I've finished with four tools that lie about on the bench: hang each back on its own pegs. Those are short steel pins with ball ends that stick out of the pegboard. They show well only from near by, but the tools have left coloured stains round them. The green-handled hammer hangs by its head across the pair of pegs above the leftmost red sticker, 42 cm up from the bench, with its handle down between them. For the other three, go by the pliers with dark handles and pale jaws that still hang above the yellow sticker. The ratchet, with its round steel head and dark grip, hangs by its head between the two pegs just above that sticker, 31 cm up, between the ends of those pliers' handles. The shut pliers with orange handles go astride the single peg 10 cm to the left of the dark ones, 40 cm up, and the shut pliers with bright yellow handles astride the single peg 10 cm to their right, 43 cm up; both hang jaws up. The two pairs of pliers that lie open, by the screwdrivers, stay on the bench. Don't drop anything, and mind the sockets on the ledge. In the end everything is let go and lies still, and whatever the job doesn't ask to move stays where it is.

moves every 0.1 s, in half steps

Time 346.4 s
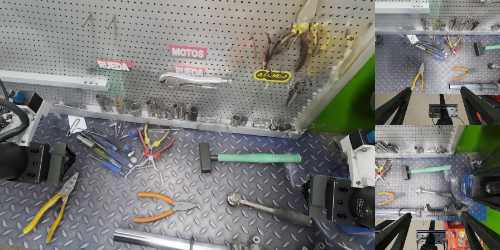C557 R565606278506588546599500488093 L429603296505587548599501488092

R476518504496510507500 L486526501494502501493
R452536505492518516500 L474550502489504505493
R446540507492522518500 L470556505487504505500
R442538508494532516492 L468558505487508505494
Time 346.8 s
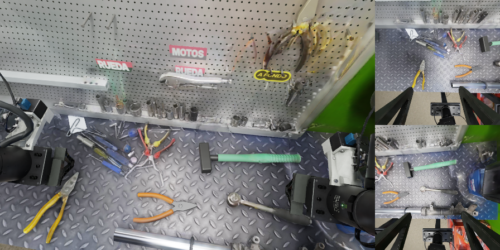C557 R558612280502591541598506483091 L426610296504590542599502488084

R440538506493538512492 L465562508487510505494
R443534503494540510495 L468560505486510503500
R448534504496544507494 L470560505486510503493
R446536507496546507495 L469560507486512501493
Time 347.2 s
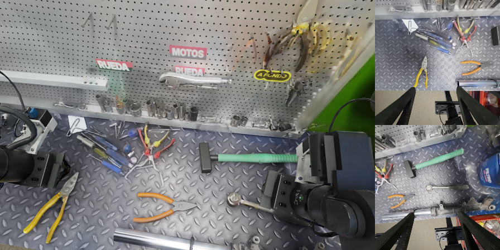C557 R546619281503593536595509469081 L420620296502594534599503485075

R448536506496546507500 L471558507488512501500
R447542509493546506495 L469562507486512501493
R443548511493548506495 L470564505486512501493
R445546511493546506500 L470560505488510501500
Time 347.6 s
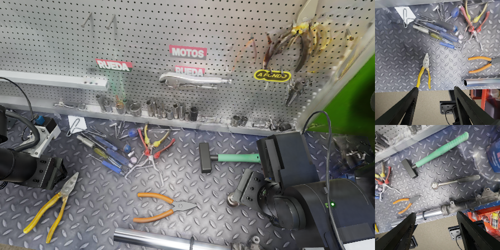C557 R536627282505595530588510453076 L415631297503597526598502481067

R445546509493548506495 L468564504486510501500
R443546511493548506495 L464564504486510503500
R445542511493544506500 L464562502484510504500
R443544510491544506500 L461564501484510504500
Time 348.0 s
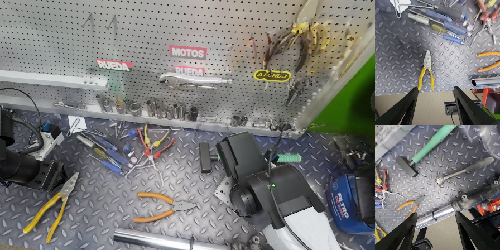C557 R526635283508597522577508437072 L409641298503598518597501477067

R439544510492544508500 L459566501484510504500
R442538514494542508500 L461562501484508504500
R438536517496542507500 L463564501482510504500
R430532519496542509500 L463566501485510506500
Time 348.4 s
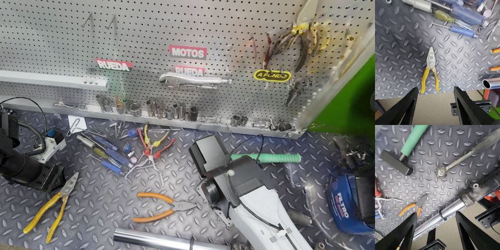C557 R517645284510599512564503423072 L404651299502600509596501474067

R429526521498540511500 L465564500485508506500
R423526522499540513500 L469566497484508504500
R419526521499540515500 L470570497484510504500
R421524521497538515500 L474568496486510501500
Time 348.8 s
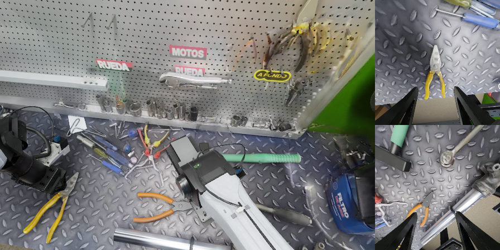C557 R507652286509599507550501413072 L399662299500600501595500470067

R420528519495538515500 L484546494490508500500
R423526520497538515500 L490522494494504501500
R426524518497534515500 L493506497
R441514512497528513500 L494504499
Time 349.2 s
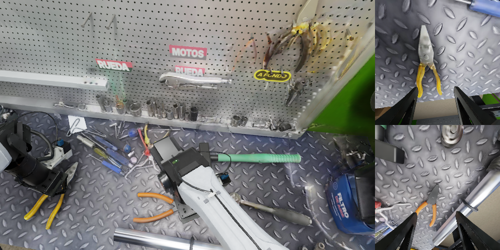C557 R497659287506600501535499406072 L398665299500600498595500468067

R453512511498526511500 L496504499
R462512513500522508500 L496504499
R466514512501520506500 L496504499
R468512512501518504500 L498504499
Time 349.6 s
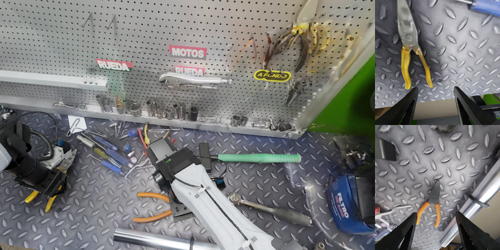C557 R494663288504600499525497403072 L398665299499600498594500467067

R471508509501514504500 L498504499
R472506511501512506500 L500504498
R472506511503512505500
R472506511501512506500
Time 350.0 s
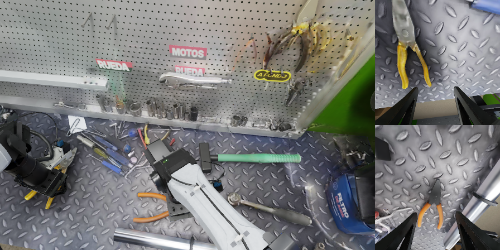C557 R493665288504600498519497402072 L398666299499600498594500467067

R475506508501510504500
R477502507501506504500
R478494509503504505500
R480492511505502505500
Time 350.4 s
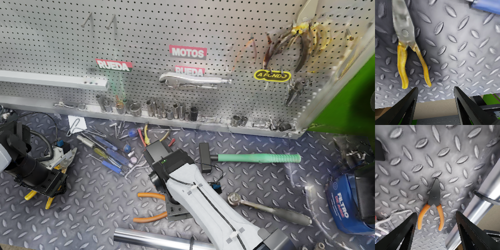C557 R492667288504600496516496401072 L398666299499600498594500467067

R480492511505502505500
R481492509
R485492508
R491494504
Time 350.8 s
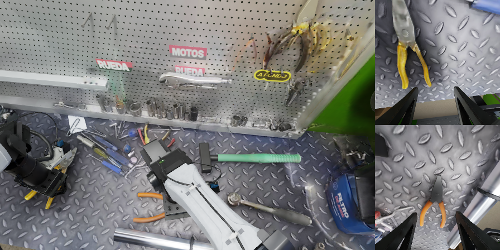C557 R490666289502600498516498401072 L398666299499600498594500467067

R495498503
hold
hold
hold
